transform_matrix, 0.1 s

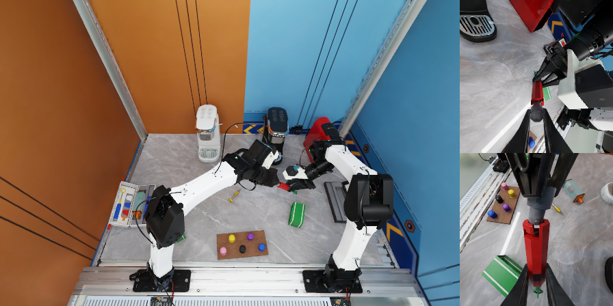R 318 -182 135, -18 68 -71, 97 25 1, 24. L 303 -109 205, 18 -67 -72, -54 -68 49, 19. Camera -123 59 877, 64 1 -76, 1 -100 0
right matrix: -0.186 0.967 -0.175 0.318 0.688 0.255 0.680 -0.182 0.702 0.006 -0.712 0.135; gripper: 0.024
left matrix: 0.820 -0.542 0.184 0.303 -0.301 -0.683 -0.666 -0.109 0.486 0.491 -0.723 0.205; gripper: 0.019

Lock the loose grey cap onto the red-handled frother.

right matrix: -0.177 0.968 -0.176 0.316 0.681 0.250 0.688 -0.180 0.710 0.002 -0.704 0.137; gripper: 0.001
left matrix: 0.820 -0.541 0.188 0.309 -0.299 -0.685 -0.665 -0.112 0.489 0.488 -0.723 0.207; gripper: 0.000
